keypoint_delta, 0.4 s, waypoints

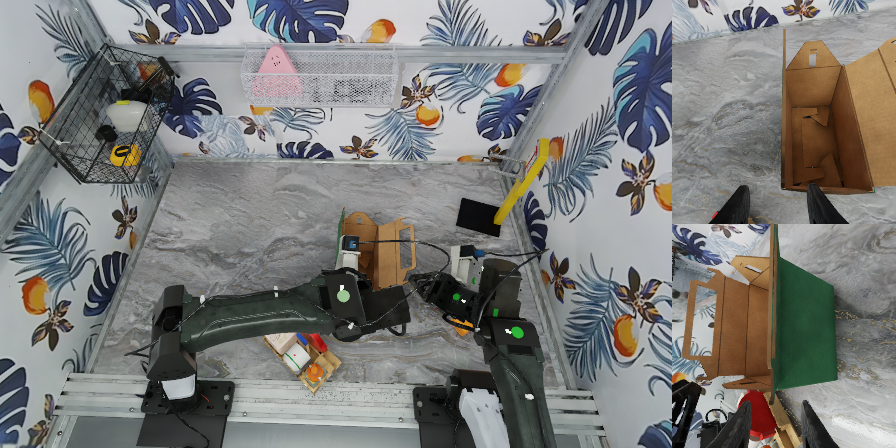R 170 704 323, -62 50 61, 61 79 -3, 35. L 0 673 328, -7 62 78, 99 16 -4, 41. Camera 903, -1 83 56, 100 1 0

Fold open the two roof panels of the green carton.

R500500500498496501503503501 L496536554497518482506520485
